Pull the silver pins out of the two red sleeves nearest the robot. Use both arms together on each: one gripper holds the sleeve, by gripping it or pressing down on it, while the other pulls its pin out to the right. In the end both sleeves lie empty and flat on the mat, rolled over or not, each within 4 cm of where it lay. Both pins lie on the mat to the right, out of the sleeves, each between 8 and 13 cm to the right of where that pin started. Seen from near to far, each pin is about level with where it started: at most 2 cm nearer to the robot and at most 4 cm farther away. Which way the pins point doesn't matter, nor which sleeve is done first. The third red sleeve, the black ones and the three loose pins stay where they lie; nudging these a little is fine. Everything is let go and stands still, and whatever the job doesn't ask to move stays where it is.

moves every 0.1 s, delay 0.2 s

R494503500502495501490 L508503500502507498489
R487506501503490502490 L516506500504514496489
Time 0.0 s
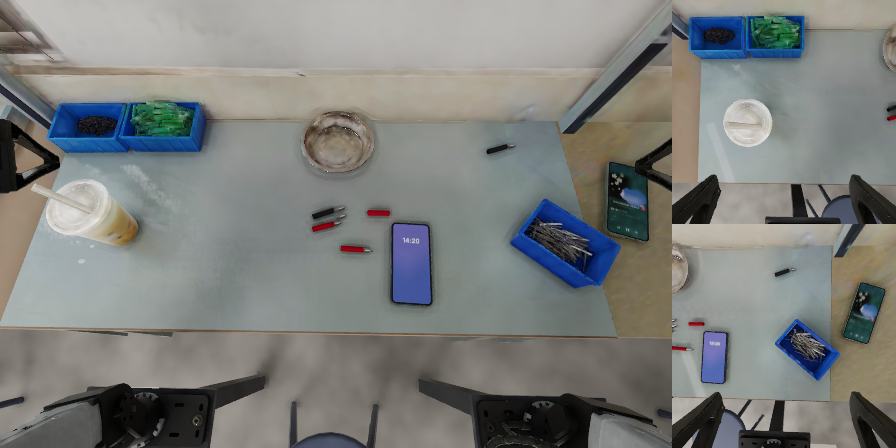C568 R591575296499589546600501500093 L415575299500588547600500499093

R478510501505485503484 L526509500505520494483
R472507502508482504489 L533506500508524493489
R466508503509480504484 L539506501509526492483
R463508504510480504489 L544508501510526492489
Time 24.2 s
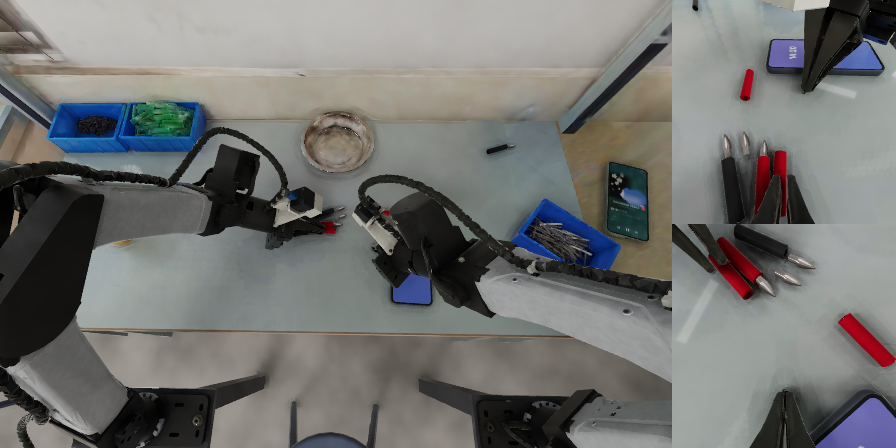C568 R519650298460584538569501572003 L495647307587550496496499400007

R498495501
R497495501
R496495501
R496495501
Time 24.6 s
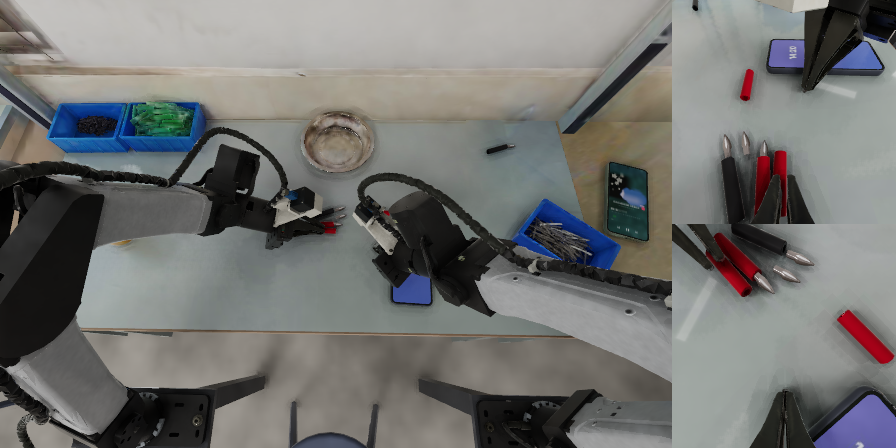C568 R520650298461584537569500572003 L495647307587550496496499400007

R496495502
R496495502
R496495502
R496495502
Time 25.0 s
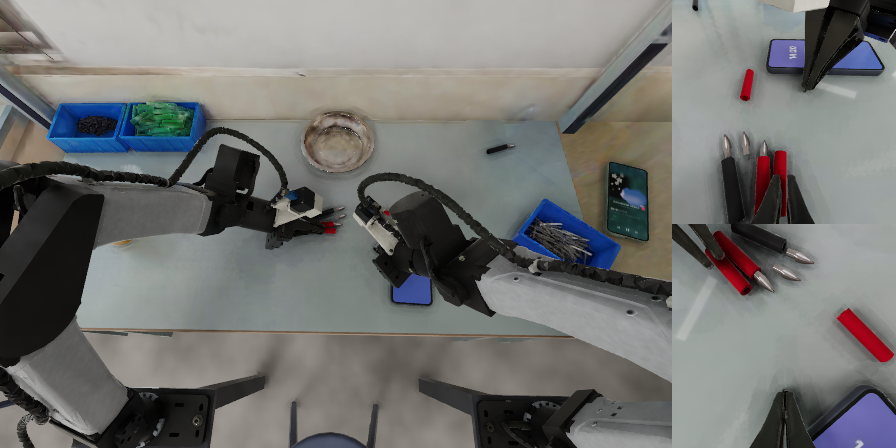C568 R520650298461584537569500572003 L495647307587550496496499400007

R496495503
R496496503
R496496503
R496496503
R497496503
R497496503
R497496503
R497497502
R498498502
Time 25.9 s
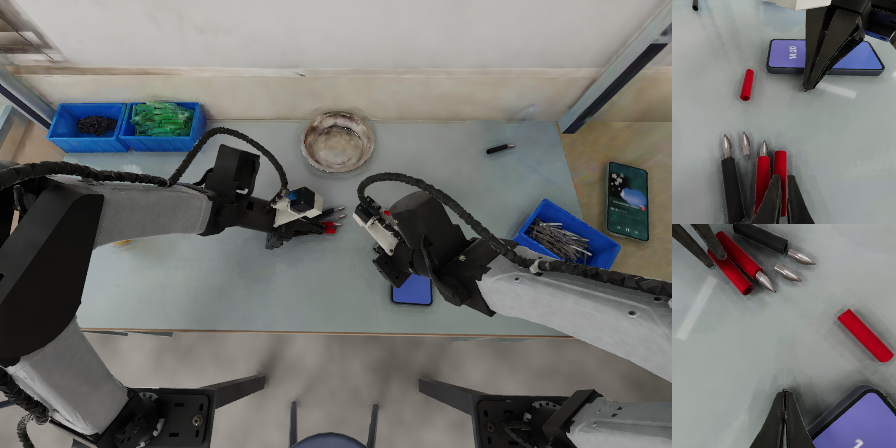C568 R520650298461584537569500573003 L495647307587550496496499400007

hold
hold
hold
hold
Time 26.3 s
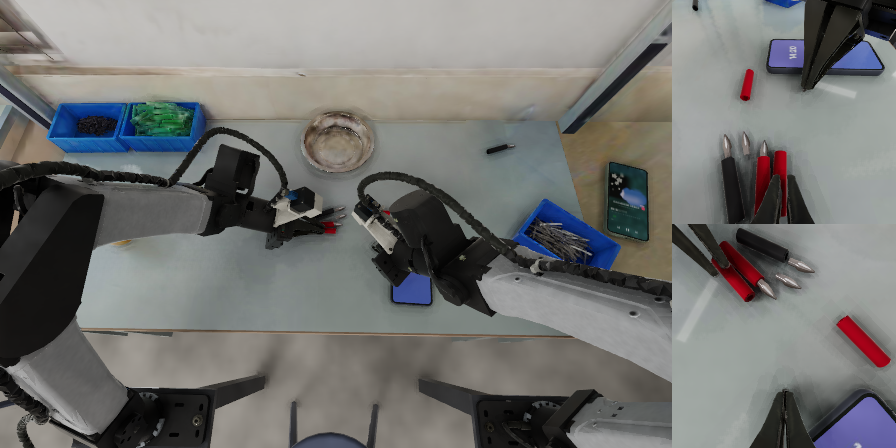C568 R519649298460583538568500573003 L495647307587550496496499400007

R500495500500502500500 L501501500
R500490500500504500500 L502501500
R503487500500510500500 L506501500
R507488499499516499500 L510501500
R516494495497522498500 L515501501
R524499494496526497500 L519501500
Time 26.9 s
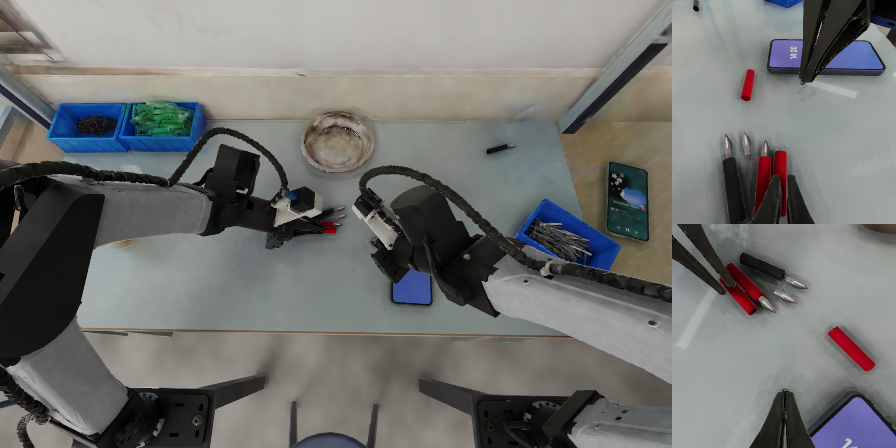C568 R518644300459581542572501569003 L495647307587550497496500400007

R538503494496529497500 L522501500
R548507491496530497500 L523501500
R557513487495530496500 L521501498497500501500
R560514487495529496500 L519500496497500500500
